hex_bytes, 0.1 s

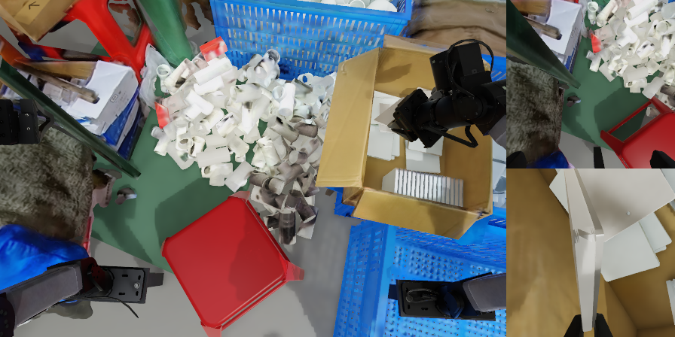R 300 641 304, -23 93 28, 65 36 -67, 10. L -410 483 249, 2 87 50, 100 -1 -3, 92. Camera 794, -2 95 31, 100 2 0

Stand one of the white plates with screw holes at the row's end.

79C83C8077777AD75EFFF800800800800800800000
